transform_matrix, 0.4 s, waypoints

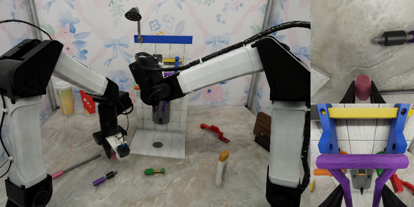R 363 -15 251, 96 -17 -22, -17 -99 1, 58. L 258 158 37, 0 0 -100, -57 82 0, 21. Camera -317 18 484, 92 -2 -40, -2 -100 1
right matrix: 0.215 -0.172 0.961 0.363 -0.030 -0.985 -0.170 -0.015 0.976 0.008 -0.217 0.251; gripper: 0.058
left matrix: -0.824 -0.566 0.002 0.258 -0.566 0.824 0.001 0.158 -0.002 0.000 -1.000 0.037; gripper: 0.021

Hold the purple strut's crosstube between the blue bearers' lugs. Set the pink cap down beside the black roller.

right matrix: 0.211 -0.173 0.962 0.364 -0.028 -0.985 -0.171 -0.015 0.977 0.009 -0.213 0.252; gripper: 0.047
left matrix: -0.827 -0.562 0.001 0.258 -0.562 0.827 0.004 0.158 -0.003 0.002 -1.000 0.024; gripper: 0.008
